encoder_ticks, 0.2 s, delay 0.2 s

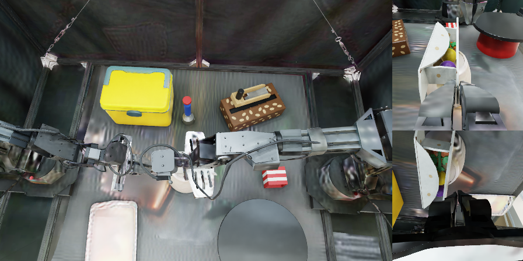R joints 4 8 -2 1 60 -6, -38 11 196, -6 37 -93, -99 -16 0, 0. L joints -4 -15 67 -7 -28 3, -18 103 136, -2 -91 -40, -100 1 4, 3. Camera -189 -24 871, 37 2 -93, 6 -100 0
2095,2144,2025,2060,2732,1980,0,2004,1876,2805,1970,1728,2080,3

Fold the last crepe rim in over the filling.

2074,2139,2025,2062,2732,1982,0,2000,1876,2804,1974,1730,2080,0
